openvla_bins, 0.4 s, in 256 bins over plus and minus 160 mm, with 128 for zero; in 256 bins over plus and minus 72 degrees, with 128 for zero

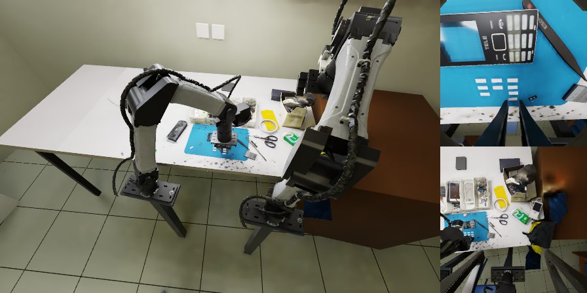R 284 -148 548, 10 17 98, 98 18 -13, 93. L 19 18 782, 2 61 79, 99 10 -11, 20. Camera 654, 0 -61 -79

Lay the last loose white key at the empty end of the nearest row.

128 128 128 128 128 128 255 87 101 126 132 116 101 53
